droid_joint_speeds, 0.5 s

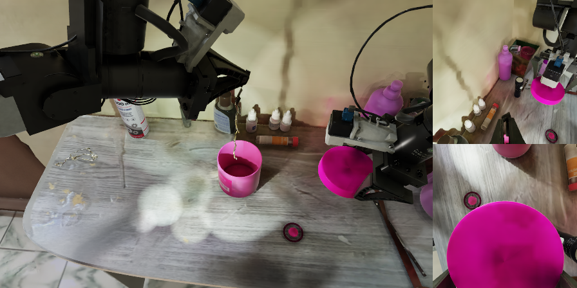R joints -15 91 75 -77 -21 -94, 271 -321 146, 4 36 -93, 98 -20 -3, 88. L joints -46 99 85 -8 18 6, 328 -112 296, 38 -86 -35, -91 -41 2, 6. Camera 3 -113 595, 57 7 -82, 7 -100 -4

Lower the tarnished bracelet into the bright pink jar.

[0.00, 0.00, 0.00, 0.00, 0.00, 0.00, 0.48, -0.01, 0.00, -0.01, 0.01, -0.01, 0.00, 1.00]
